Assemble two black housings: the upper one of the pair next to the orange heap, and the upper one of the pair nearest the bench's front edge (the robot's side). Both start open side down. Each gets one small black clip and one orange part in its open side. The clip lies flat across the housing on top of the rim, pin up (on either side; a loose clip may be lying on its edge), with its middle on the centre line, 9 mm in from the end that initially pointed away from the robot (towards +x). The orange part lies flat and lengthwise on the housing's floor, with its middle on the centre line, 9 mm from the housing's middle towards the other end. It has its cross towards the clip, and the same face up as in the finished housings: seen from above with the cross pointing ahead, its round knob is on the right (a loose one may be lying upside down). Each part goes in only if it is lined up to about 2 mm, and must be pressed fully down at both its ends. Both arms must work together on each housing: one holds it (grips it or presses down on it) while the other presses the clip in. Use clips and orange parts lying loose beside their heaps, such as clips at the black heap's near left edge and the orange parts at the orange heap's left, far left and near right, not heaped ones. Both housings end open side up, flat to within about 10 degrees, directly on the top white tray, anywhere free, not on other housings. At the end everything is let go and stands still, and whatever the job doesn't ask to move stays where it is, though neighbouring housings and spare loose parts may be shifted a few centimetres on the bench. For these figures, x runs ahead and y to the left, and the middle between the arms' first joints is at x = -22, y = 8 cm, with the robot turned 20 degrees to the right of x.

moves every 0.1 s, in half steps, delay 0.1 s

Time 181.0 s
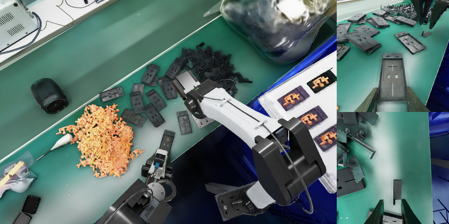C574 R532687301517598512546503411027 L499692270525538589596500473040

R520540486493504496500
R520542484493502496500
R520538484491502496500
R520534484491502494500
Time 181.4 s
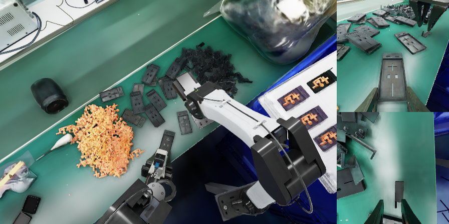C574 R531689301516598513546504411027 L499692270525538589596500473040

R520530486491502494500
R518528486491502494500
R518528486491502496500
R518528486491502496500
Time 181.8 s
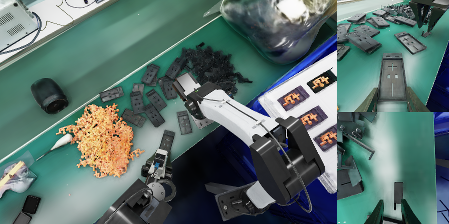C574 R532690301517598512546503411027 L499692270525538589596500473040

R515522487493502496500
R508514492
R503506497
hold
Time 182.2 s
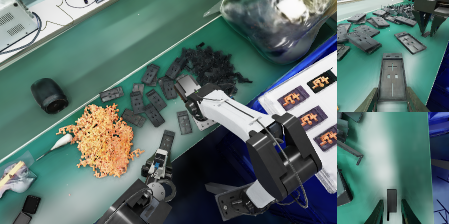C574 R534693299519598509545500411027 L499692270525538589596500473040

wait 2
R500500498
R500500498500500500483
R500500498500500500483
R500500498500500500491
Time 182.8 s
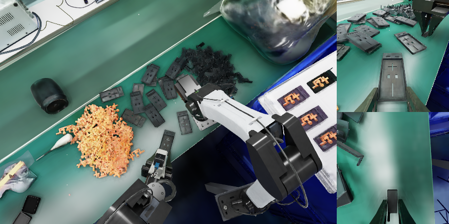C574 R534693300519598509545500411015 L499692270525538589596500473040

hold
hold
hold
R501500496498500500506
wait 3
R500496500
R500492500
R498482500
R498472500
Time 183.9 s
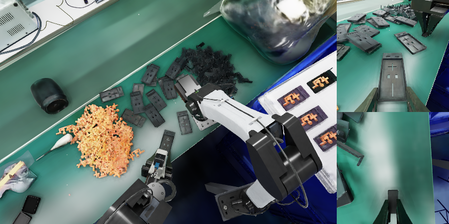C574 R534693299519598509545500410012 L499692270525538589596500473040

R493442503501498502500
R483414512507496504500
R464414524514474509500
R452428532518454512500
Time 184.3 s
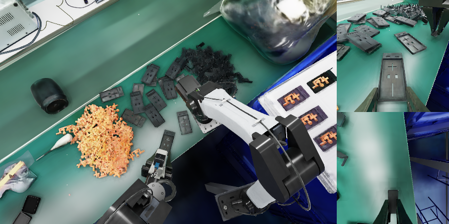C574 R536688296522597503545492411012 L499692270525538589596500473040

R452452520512434509500
R453464516509426506500
R454468514509422506500
R457472507507420504500
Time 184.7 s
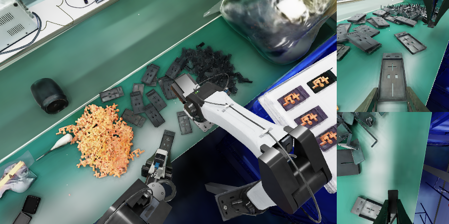C574 R531684297517598511568496427012 L499692270525538589596500473040

R459476501505420503500
R459476501505418503500
R459476501505418503500
R459476499505418503500
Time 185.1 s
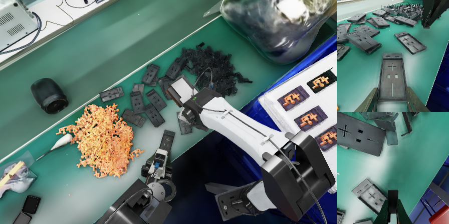C574 R526684296511598515591497458012 L499692270525538589596500473040

R457476498505418505500
R457476498505418505500
R455474498505418505500
R453474497505416505500
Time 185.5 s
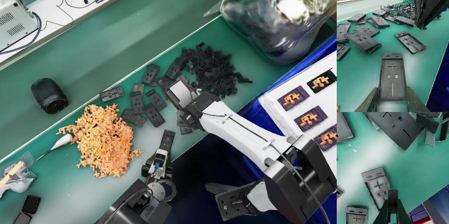C574 R522684294503599517600497495012 L499692270525538589596500473040

R453474497507416506500
R453474497506416508500
R454474496504416507500
R452474495504416507500
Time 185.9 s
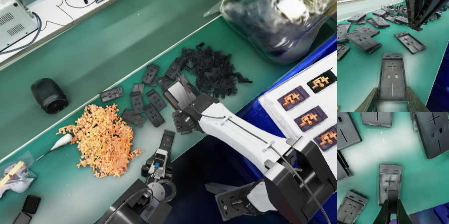C574 R518683293497599516594498533012 L499692270525538589596500473040

R448474496506416508500
R445472498506416510500
R442472501508416510500
R439470505508416510500
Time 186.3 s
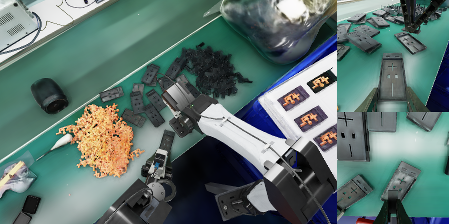C574 R515683290491599511575499566012 L499692270525538589596500473040

R437472504506416510500
R438476500504416509500
R444488483504436509500
R449496472506454510500
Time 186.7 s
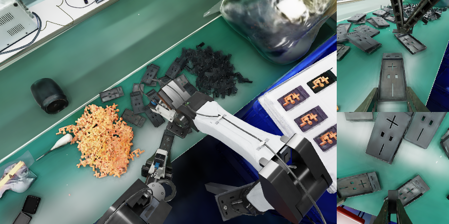C574 R510683289487599506545501589012 L499692270525538589596500473040

R456500469504474509500
R471506467501486506500
R478498481501492506500
R479490491503496507500
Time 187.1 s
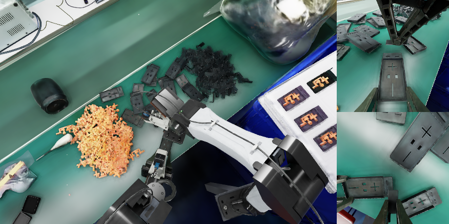C574 R506685285485599504532501595012 L499692270525538589596500473040

R480486499504496507500
R482484500503498507500
R484484500503498507500
R484484500503498507500
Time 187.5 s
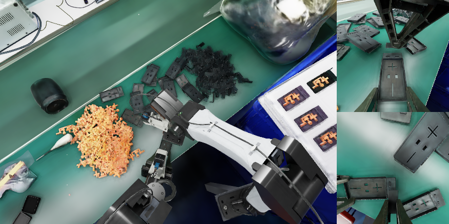C574 R506686284485599504531501595013 L499692270525538589596500473040

R484484500503498507500
R485484503503498507500
R488486506503500505500
R490486506503500505500
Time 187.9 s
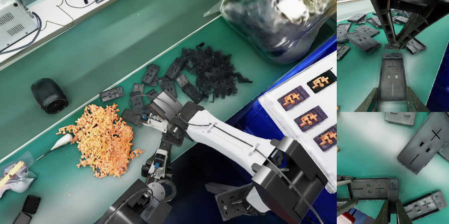C574 R505686283484599504530501595013 L499692270525538589596500473040

R492488506
R492490506
R494492507
R495496505
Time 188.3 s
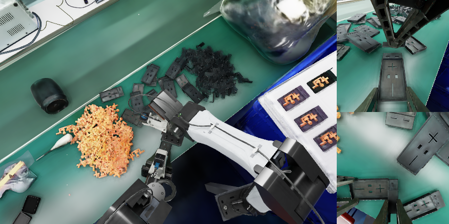C574 R504684284482598505530501595013 L499692270525538589596500473040

hold
hold
hold
R500506500
R500512498502502500500
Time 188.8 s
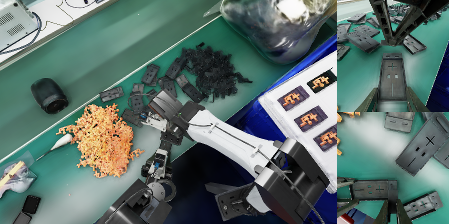C574 R503684284482598505530500595013 L499692270525538589596500473040

R503512497
R510514490
R515514489495502495500
R515514489497500495500
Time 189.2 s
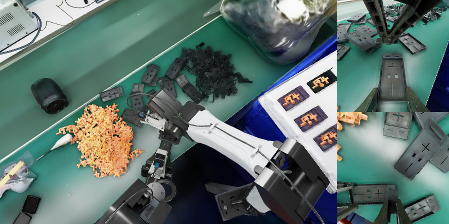C574 R502684285479598507530499595013 L499692270525538589596500473040

R515514489497500495500
R515514489497500493500
R515514489497500493500
R512512493
R510508494
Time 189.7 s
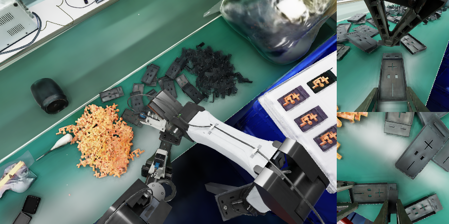C574 R503685284480598506530500595013 L499692270525538589596500473040

R507506497
R504504499
R504502501
hold
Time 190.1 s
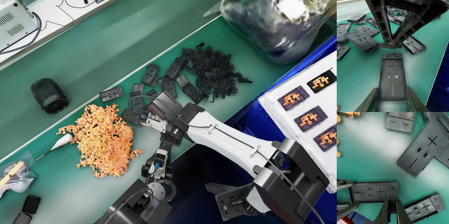C574 R503685284481598506530500595013 L499692270525538589596500473040

hold
hold
hold
hold
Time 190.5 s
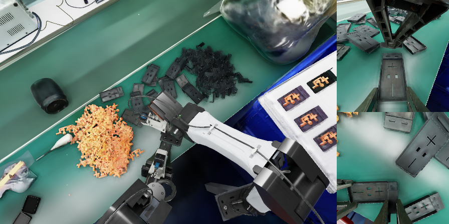C574 R503685284482598506530499595013 L499692270525538589596500473040

R500502498
R502502499
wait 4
R500502500
R500506502
R498510501
R497512503
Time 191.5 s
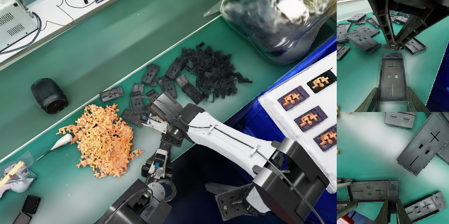C574 R504686283483598506530500595013 L499692270525538589596500473040

R497516503
R498518501
R500518500
R500514500
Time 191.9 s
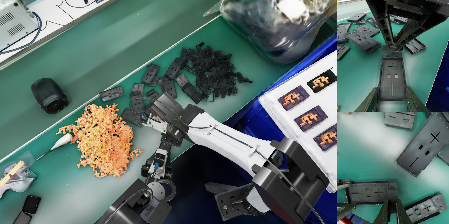C574 R504687283482598507530499595013 L499692270525538589596500473040

R500512502
R498510501
R498512501
R498512501
R500512502
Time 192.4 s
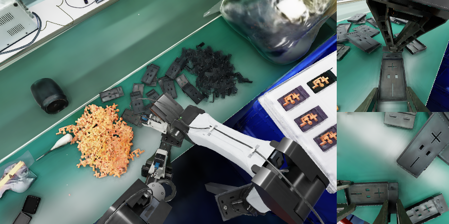C574 R504687284481598507530499595013 L499692270525538589596500473040

R500508500
hold
hold
hold
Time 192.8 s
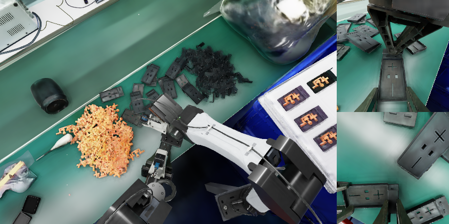C574 R504689283482598506530499595013 L499692270525538589596500473040

R498502501
R498504501
R498508501
R500510500
R500512500
R500512498
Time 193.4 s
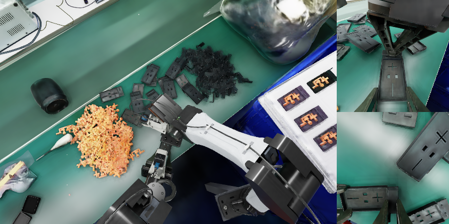C574 R504690284482598506530499595013 L499692270525538589596500473040

R502516499
R502520499
R500518498
R500516498
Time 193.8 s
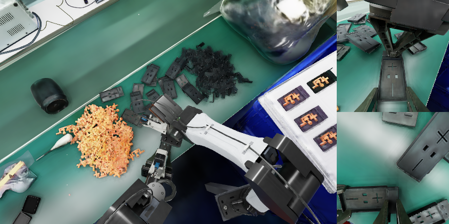C574 R504691284482598507530499595012 L498692270525538589596500473040

R500510498
R500508498
R500508498
R500508498
R500508498
R500508498
R500508498
R500508498
R500508498
R500508498
R500508498
R500504500
R500500502500500498500
R498500501500500500514
R498500501500500500508
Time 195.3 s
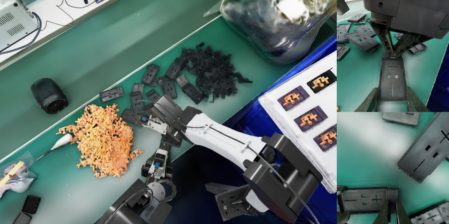C574 R504691284482598506530499596015 L498692270525538589596500473040

hold
R501500506
R501500506
R501500506
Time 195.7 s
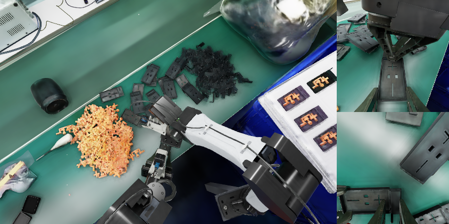C574 R503691283482598506529500596021 L498692270525538589596500473040

R501498506
R499494504
R499488504
R499478506 L500498498499500498516
R500468510 L500498500498500500516
R508448527502508500500 L500498498498500500511
R514428544503516503500
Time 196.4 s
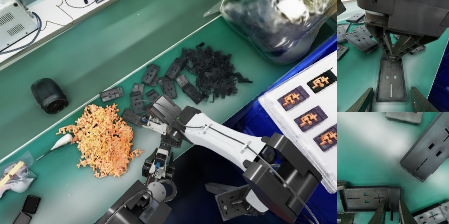C574 R504691283484599505530500595021 L499692270525538589596500473054

R524432549505534505500 L499494498
R529442542507550506500 L497488497
R536448531507560506540 L498470500
R539448527507568506540 L498454500
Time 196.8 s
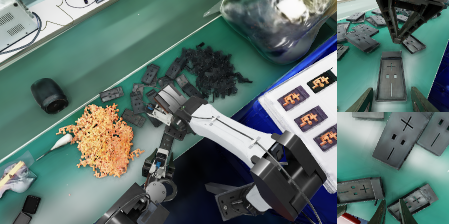C574 R509686289486599507546500589031 L499692270525541588596501473055

R546452525505572505527 L491424502498508501500
R550458522503574505508 L488396507497518505500
R553462518501574504500 L487370520496534507500
R554464516501574502500 L499358531498550510500
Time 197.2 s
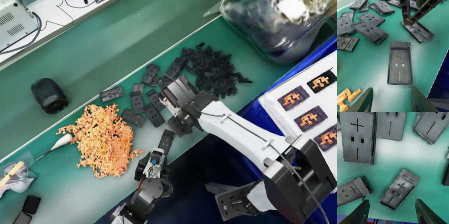C574 R515683293489599512573500568067 L492689266520557580596506472055

R554464515501574502500 L502356537495562511462
R554464516503574503500 L500360535495570513462
R553460520505574503500 L467382537499572514483
R551458520505574503500 L437398543503572513500
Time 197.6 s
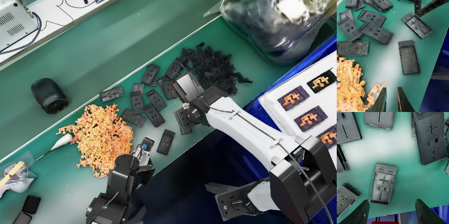C574 R522681296496599513593499537067 L484676268527575560589506454017

R548456521507574504500 L411428547507566512500
R545452527509574504500 L400448549511564513500
R538450529511566505500 L390456551515562514500
R532450530511558505500 L381460555517560516500
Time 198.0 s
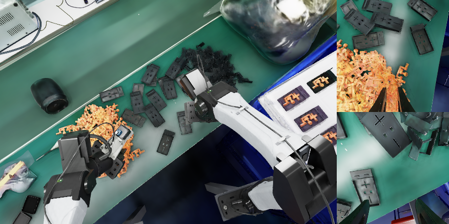C574 R530681298502599512600498502067 L465671270534585540577499437017

R528454523511548505500 L372462559518558519500
R524458520509542504500 L365468559518556521500
R517462516510530502500 L359474558515554522500
R509464514510518502500 L354480557515552524500
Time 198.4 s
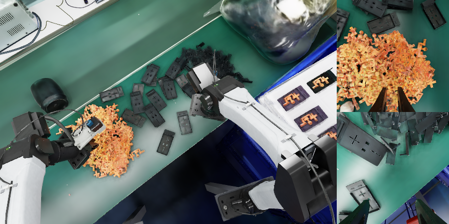C574 R534679301505599512598498480067 L446669274538588527565495424017

R504466511510510502500 L344486552512548527500
R504468509508506502500 L341490548507546530500
R504468509508504502500 L338498543505544532500
R502468509508502502500 L339508541501544531500
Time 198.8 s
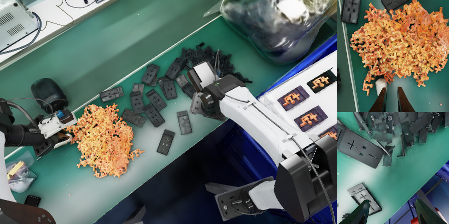C574 R535678301505599513596498474067 L421669280537592515548495413017

R502472509508502502500 L372536532502538527500
R501478504505502503500 L404562525505532524500
R501486502 L441566515504524517500
R500494500 L457562517507518514500
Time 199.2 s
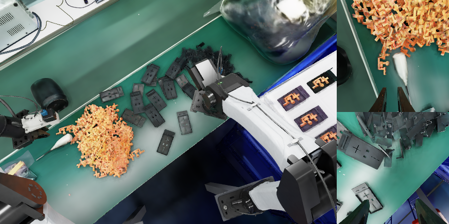C574 R535675303505599516596500472067 L404677283531595505535493407017

L468534515509512512500
L482518508506508508500
L489508504505506503500
L488506506505506503500
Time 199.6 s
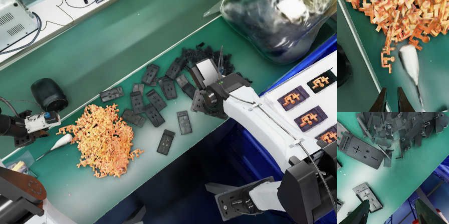C574 R535674303505599516596500472067 L400682284527596505531496405017

L488506506505506503500
L488506506505504503500
L491506504
L496506501
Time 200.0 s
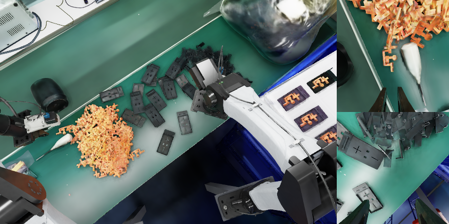C574 R535674303505599516596500472067 L399682285526596506530498405017

L500504500
hold
hold
hold
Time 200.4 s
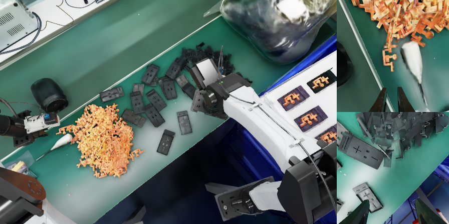C574 R535674303505599516596500472067 L399683285526596506529498404017

hold
L506520501
L510534500
L515534497
L515526499500496498500
L512518503
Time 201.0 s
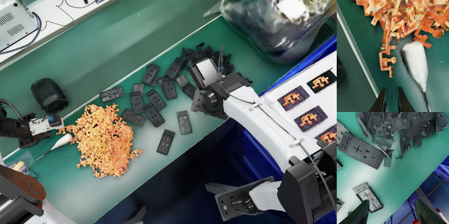C574 R535674303505599516596500472067 L399689284526596506529498404017

L513512505
L511506507
L508500508
L510500509
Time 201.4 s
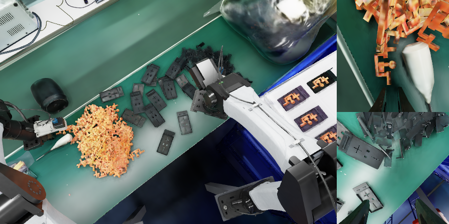C574 R535674303504599516596500472067 L400694284526596506530498405017

L510502509
L512508509
L512510509
L512510509
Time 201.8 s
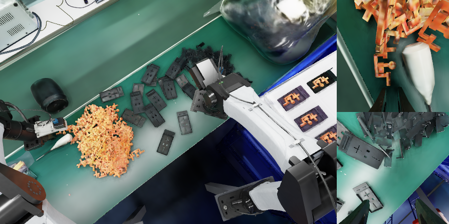C574 R535674303504599516596500472067 L400694284526596507531499405017

L512510509
L512510509
L512510509
L512510509
L512510509
L512510509
L512510509
L512510509
L512510509
L512510509
L512510509
L512510509
L514506509
L514500509
L516496512
L517490514
L515490514
L515492514
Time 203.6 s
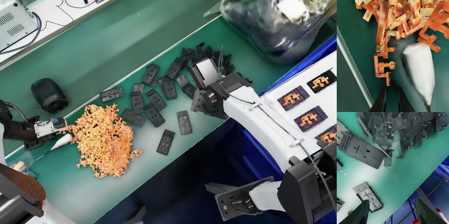C574 R535674303504599516596500472067 L400694284526596507531499405017

L515496516
L515500514
L515504514
L515508514
L516508512
L516508512
L516508512
L516508512
L516508512
L516508512
L516508512
L516508512
L516508512
L516508512
L516508512
L516508512
L516508512
L516504512
L516500512
L517494514
L515490514
L515490514
L515492514
L515496516
L515500516
L515504514
L515508514
L515508514
L515508514
L515508514
L515508514
L516508512
L516508512
L518508512
L518508512
L516508512
L518508512
L515508514
L516508512
L516508512
L514498509
L511486507
L514482511
L515476516
L514476518
L512478519
L508478518
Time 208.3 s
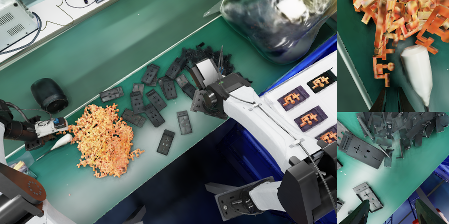C574 R535674303504599516596500472067 L401694283527596506531497405017

L508478518
L506478518
L506478518
L504478517
L500480516
L498484510
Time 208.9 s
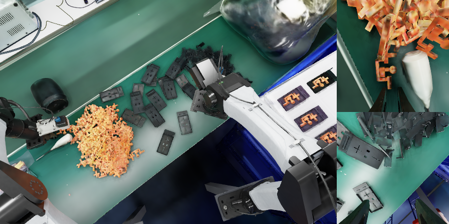C574 R535674303504599516596500472067 L402693285527596506530498405017

L497488505
L497490503
L498490501
L498490501
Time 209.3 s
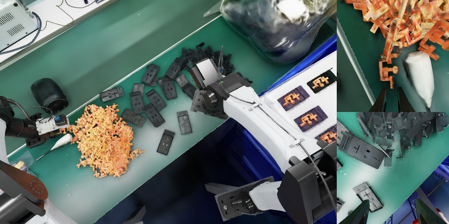C574 R535674303504599516596500472067 L402692286527596507531498405017

L498492501
L498492501
L498494500
L498496500
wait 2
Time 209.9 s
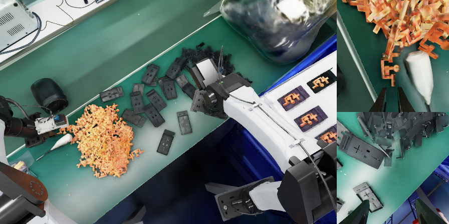C574 R535674303504599516596500472067 L402691286526596508531500405017

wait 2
L503506497
L505510495
L508516494
L510522490
L511528488
L511532488495498497500
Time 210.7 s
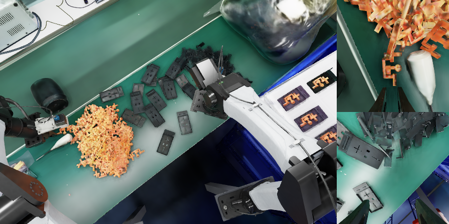C574 R535674303504599516596500472067 L402691286525596509531501405017

L510528490495498497500
L513524489493500496500
L513522487493500496500
L511522488495500497500
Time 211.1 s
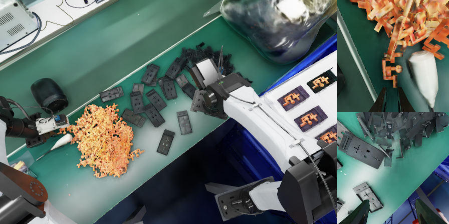C574 R535674303504599516596500472067 L402692286525596510532502405017

L511522488495500497500
L513522487493500496500
L510518490495500497500
L507514496
L505512497
